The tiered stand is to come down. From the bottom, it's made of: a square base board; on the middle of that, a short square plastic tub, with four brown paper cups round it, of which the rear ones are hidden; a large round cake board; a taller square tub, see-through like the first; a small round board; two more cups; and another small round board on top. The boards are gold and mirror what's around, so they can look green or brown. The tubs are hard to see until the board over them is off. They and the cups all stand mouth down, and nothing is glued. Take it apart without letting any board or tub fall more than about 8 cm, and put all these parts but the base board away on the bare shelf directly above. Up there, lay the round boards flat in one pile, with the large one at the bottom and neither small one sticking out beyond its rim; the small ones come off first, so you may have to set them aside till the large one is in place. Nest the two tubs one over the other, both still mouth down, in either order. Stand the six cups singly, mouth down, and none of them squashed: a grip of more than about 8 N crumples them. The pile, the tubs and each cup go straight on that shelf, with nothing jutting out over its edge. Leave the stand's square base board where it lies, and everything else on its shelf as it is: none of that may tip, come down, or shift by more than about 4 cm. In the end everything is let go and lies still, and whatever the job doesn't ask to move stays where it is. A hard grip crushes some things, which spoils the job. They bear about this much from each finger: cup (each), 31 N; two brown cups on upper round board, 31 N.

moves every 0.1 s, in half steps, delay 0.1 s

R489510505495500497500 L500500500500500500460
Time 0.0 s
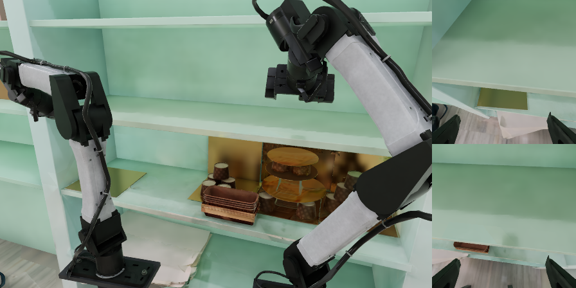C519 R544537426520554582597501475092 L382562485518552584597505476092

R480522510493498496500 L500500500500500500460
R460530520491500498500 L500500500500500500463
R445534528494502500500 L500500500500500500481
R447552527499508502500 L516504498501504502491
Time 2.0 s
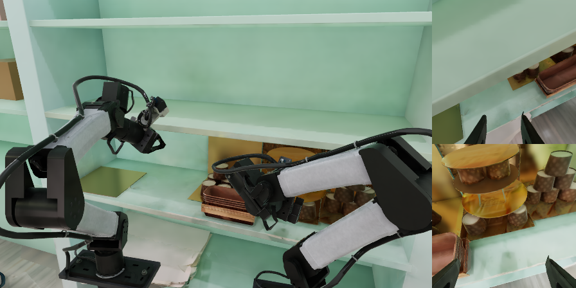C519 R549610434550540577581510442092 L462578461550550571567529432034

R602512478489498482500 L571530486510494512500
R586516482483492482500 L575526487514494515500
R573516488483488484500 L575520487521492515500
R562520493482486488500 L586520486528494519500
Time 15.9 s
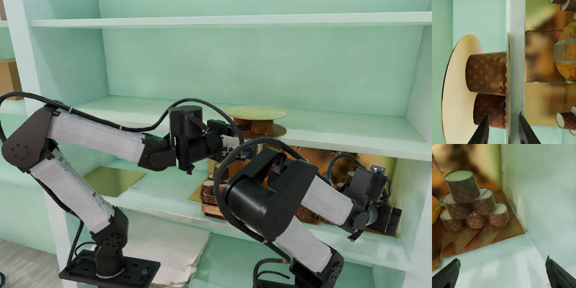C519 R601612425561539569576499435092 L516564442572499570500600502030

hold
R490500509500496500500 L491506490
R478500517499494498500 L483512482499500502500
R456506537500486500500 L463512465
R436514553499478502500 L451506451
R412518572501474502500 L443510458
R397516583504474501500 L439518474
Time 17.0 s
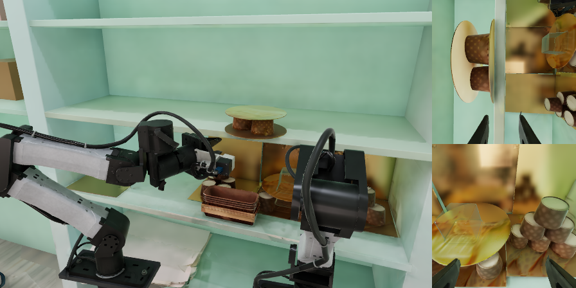C519 R568607454534526591594498465092 L497573436571499571500600501030

R424516569511510501500 L438586517
R441504562512512499500 L453568509500510500500
R467504538508514500500 L477544498502512499500
R483510519502512499500 L492520492501514498500
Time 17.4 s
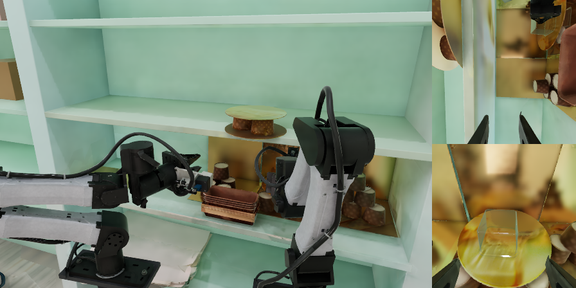C519 R555610466533520592594498467092 L485585441568498573501600502030

R497508503501510502500 L505508488502514499500
R498500501502506501500 L506508492501510502500
L506510492501508502500
R496500501 L505508495
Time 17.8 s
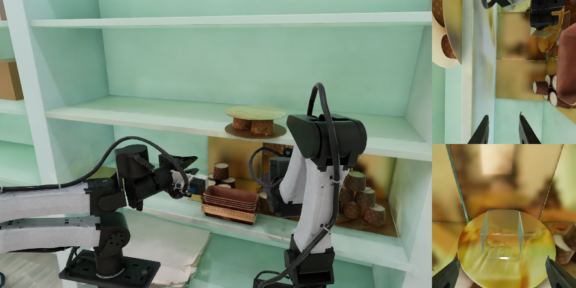C519 R555610467536520591593498463092 L485585441571497570502600502030

R494502502 L505508495
R494502502 L503508495
R496500501 L503506497
L501504498
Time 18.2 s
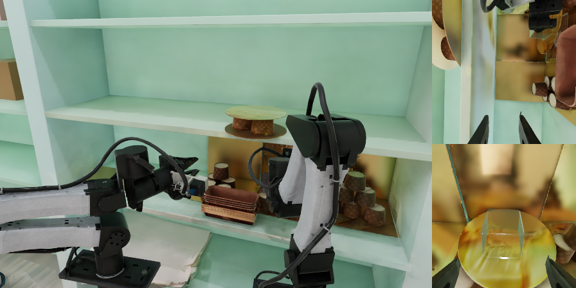C519 R555610467537520591593498463092 L485586440572497570502600502030

hold
hold
hold
hold
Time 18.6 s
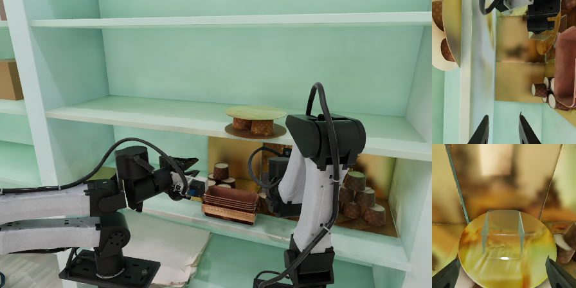C519 R555610467537520591593499463092 L486586440572497569502600502030

R503500512504500501500
R507498525508500500500
R516506541510500497500
R522514550509500493500
R528524555504500493500
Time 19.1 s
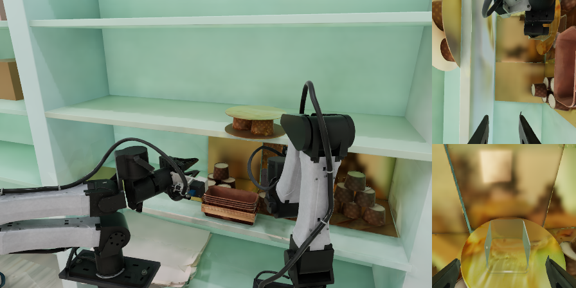C519 R556609473538511592592504462092 L486586440572497569502600502030

R528528556500498492500
R528530556496496493500
R526530557494496493500
R518524541492494494500
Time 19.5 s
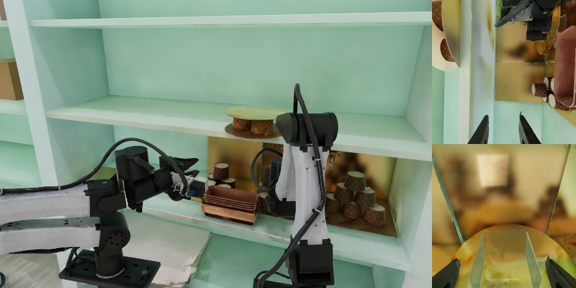C519 R560613483540510591592502460092 L486586440572497569502600502030

R509516526494494493500
R505512511495496495500
R505514503493496496500
R506512498493498496500
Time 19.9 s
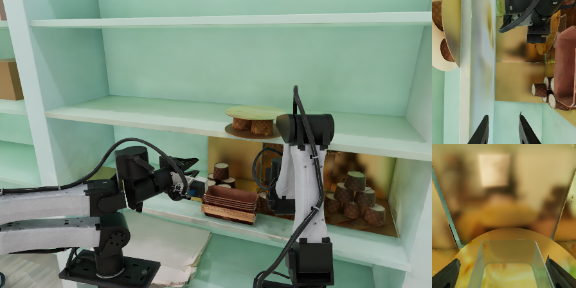C519 R561614487538510592592502461092 L486586440572497569502600502030

R506512498495498495500
R508510498495498495500
R508510498495498495500
R506508498495498497500
R504508499
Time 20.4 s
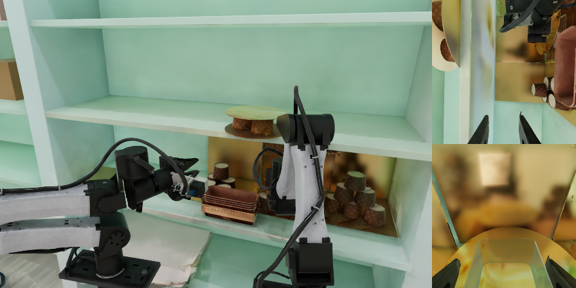C519 R561615487538510592592500461092 L486586440572497569502600502030

R499506498
R501504498
R501504498
hold
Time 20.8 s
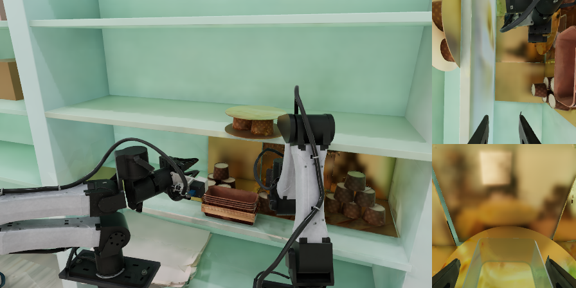C519 R561615487538511592593500462092 L486586440572497569502600502030

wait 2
R499502498500500500495
R499502498500500500495
R499502498500500500495
R499502498500500500495
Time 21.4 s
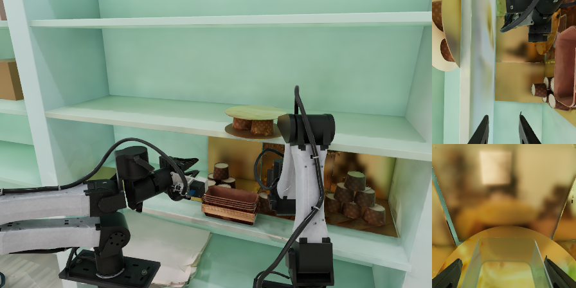C519 R561615487538511592593499462086 L486586440572497569502600502030

R499502498500500500495
R499502498500500500495
R499502498500500500495
R499500498500500500495
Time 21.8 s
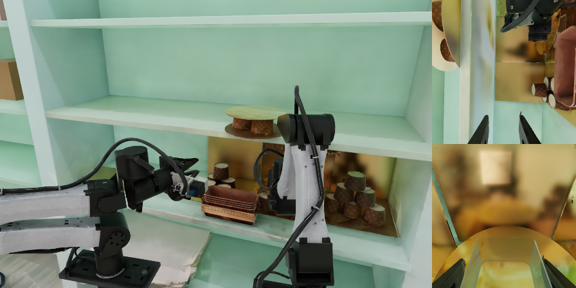C519 R561615487538511592593499462079 L486586440572497569502600502030

R499500498500500500495
R499500498500500500495
R499500498500500500495
R500500500500500500495
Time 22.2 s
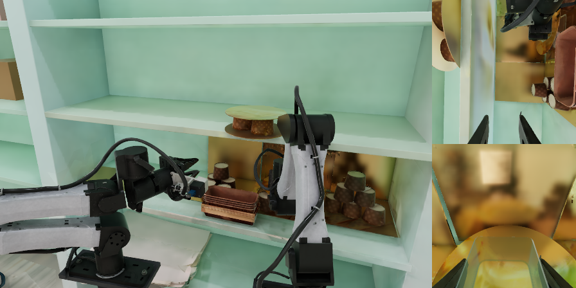C519 R561616487537511592593499462074 L486586440572497569502600502030

R500500500500500500495
R500500500500500500509
hold
R496472499506500500500
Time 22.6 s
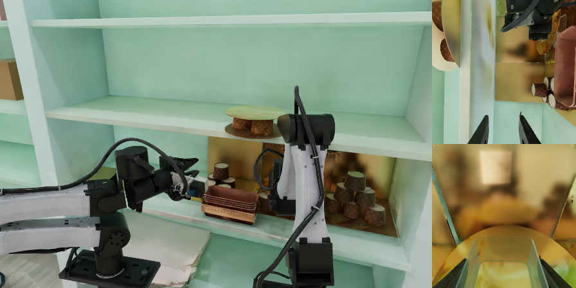C519 R561616487537511592593499462074 L486586440572497569502600502030

R491446498510500499500
R488438487508500500500
R489434474504500499500
R491454474500500500500
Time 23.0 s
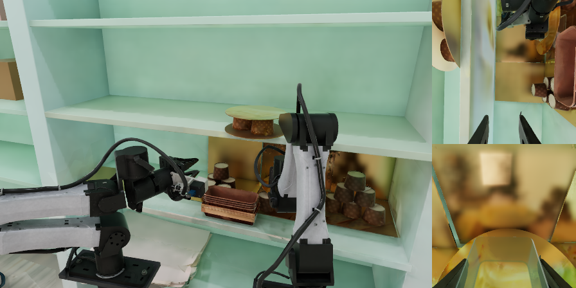C519 R561611485537511592593499463074 L486586440572497569502600502030

R493468481500502500500
R495480491
R495484495
R495482497
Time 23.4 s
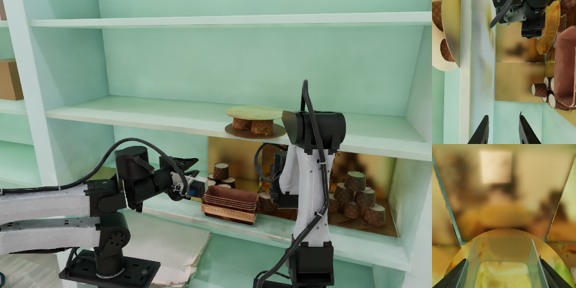C519 R561609483537513592593499463074 L486586440572497569502600502030

R495482497
R498484499
R499490498
hold
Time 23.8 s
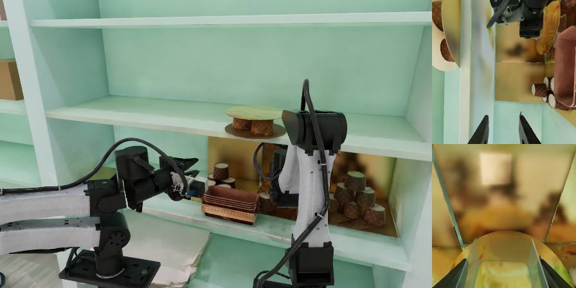C519 R560607482538511592592499462074 L486586440572497569502600502030

hold
hold
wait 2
R506504486498504501500
R512506470496510501500
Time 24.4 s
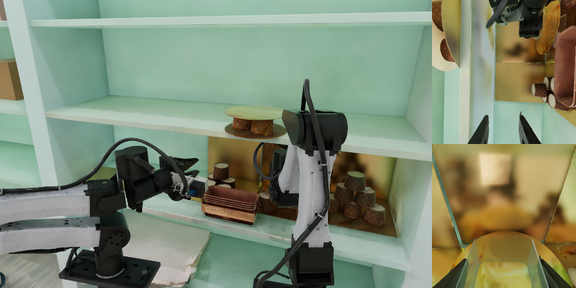C519 R560607482538512592592499461074 L486586440572497569502600502030

R527506449496520501500
R540502435499528502500
R563500407499544504500
R580502384499554504500
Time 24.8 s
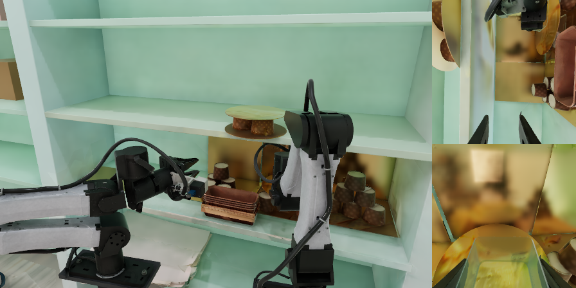C519 R565608471549515586587496451074 L486586440572497569502600502030

R589498365502564506500
R595498357502570506500
R597498350504572505500
R599494348507574504500
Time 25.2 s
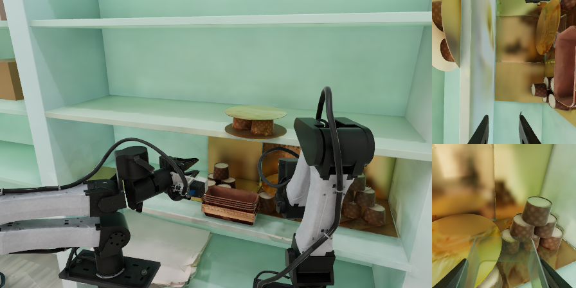C519 R577608450572518567569494428074 L486586440572497569502600502030

R596494346507576504500
R592494347510574506500
R590478354514572504500
R583464360518568503500
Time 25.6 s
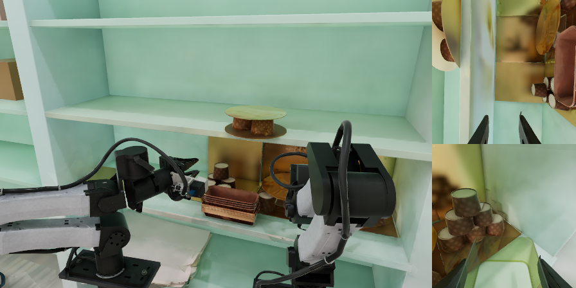C519 R592608425591521535537494407074 L486586440572497569502600502030

R571446370516562504500
R564428380515556502500
R551390401518548499500
R540372414516540498500
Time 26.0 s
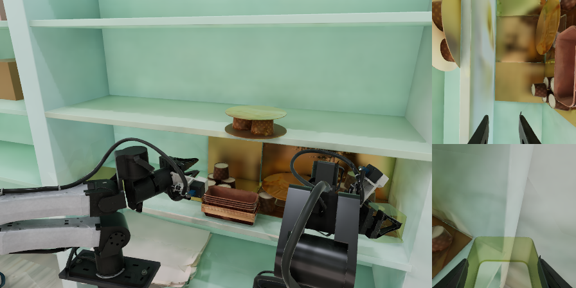C519 R602601402597523503504494400074 L486586440572497569502600502030

R526356437514528498500
R517348450510522499500
R509338464510514499500
R505332474512510499500
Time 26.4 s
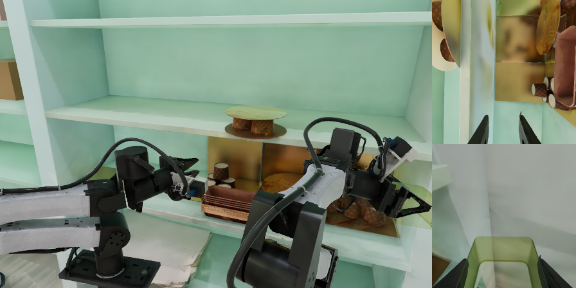C519 R604577390596524489490495401074 L486586440572497569502600502030

R503342495510498497500
R503352512510488497500
R504374536507472496500
R505390555504460493500
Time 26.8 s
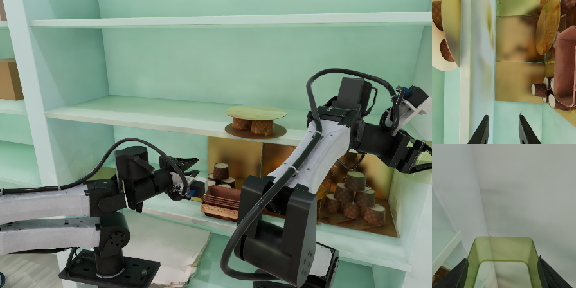C519 R603552389597522493493502400074 L486586440572497569502600502030

R504432582498444494500
R504460603493434496500
R502482620491424496500
R501488629493420496500
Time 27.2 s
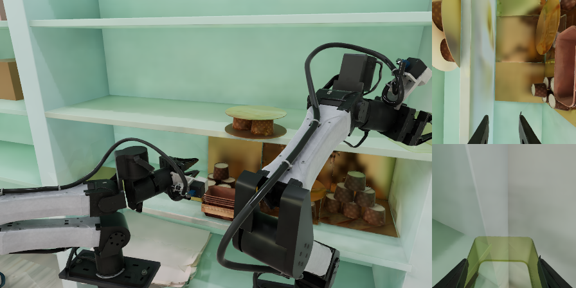C519 R603544401596518520520502402074 L486586440572497569502600502030

R491474629499416488500
R482464628501414483500
R480480628500414484500
R482500630495414489500
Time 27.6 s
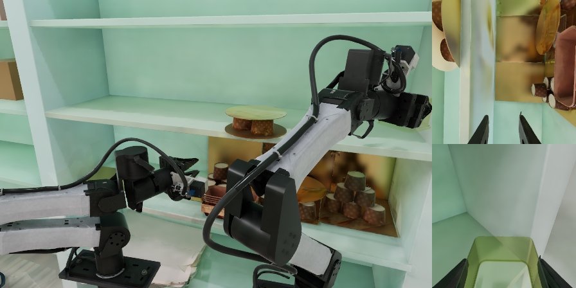C519 R602535416584505554554502416074 L486586440572497569502600502030

R487528622492422494500
R487542610493432498500
R490558584494452500500
R498564561496468499500
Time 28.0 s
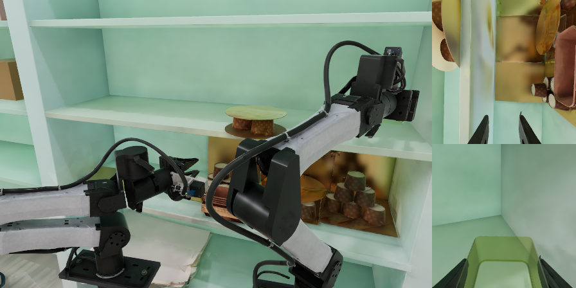C519 R601540433562504579579498438074 L486586440572497569502600502030

R507574540493484506500
R514580527489492511500
R511556518490494509500
R506528515495494504500
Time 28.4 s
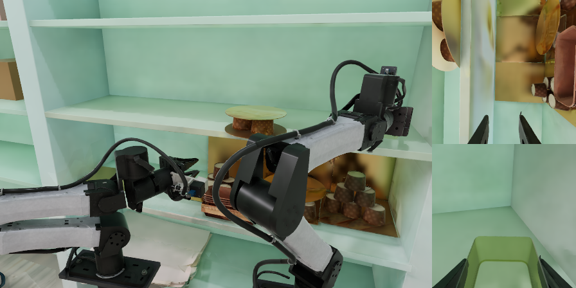C519 R603551436559510580581499441074 L486586440572497569502600502030

R503508512
R503506510
R503506510
R503506510
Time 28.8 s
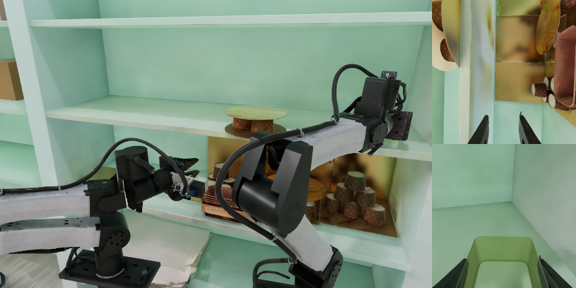C519 R603552437558511581582499442074 L486586440572497569502600502030

R502506506
R503506503
R502504501
hold
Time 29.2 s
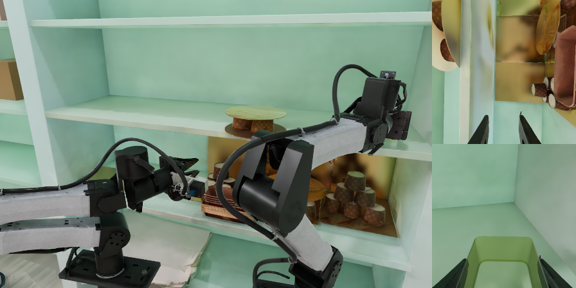C519 R603552438556511582583498444074 L486586440572497569502600502030

hold
hold
hold
hold
R502500499500500500517
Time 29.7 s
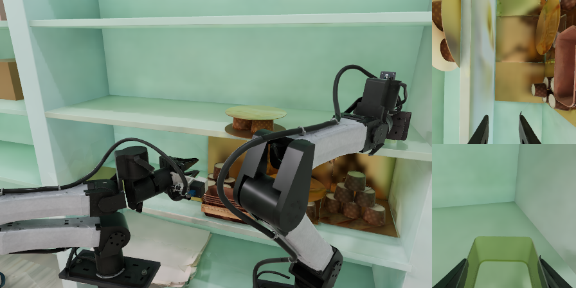C519 R603553438556511582583498444074 L486586440572497569502600502030

R502500499500500500517
R500500500500500500509
hold
hold
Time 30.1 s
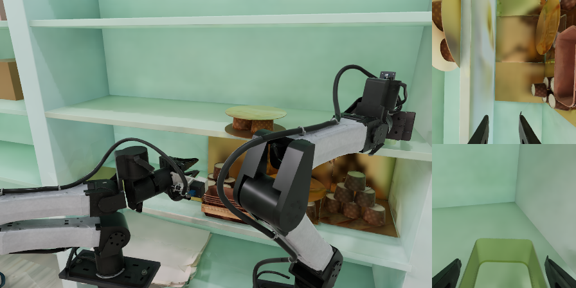C519 R603552438556511582583498444090 L486586440572497569502600502030

hold
R492462488507502494500 L512494499498496501500
R483422476511502487500 L523490500496494501500
R473404462511500489500 L545496504493490504500
R462390453509500489500 L556494507491484505500
R457416442504502493500 L567492510488478503500
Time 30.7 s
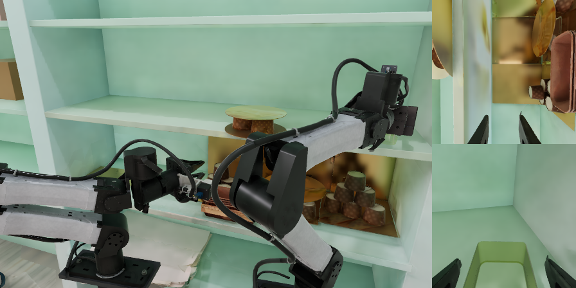C519 R601545433557509582582498443090 L493589440571503570497600500030

R456448433501504496500 L572490513488474503500
R477472434495518504500 L583494516489474499500
R491478440492528508500 L592494516490478494500
R518468437492548508500 L607504518492482494500
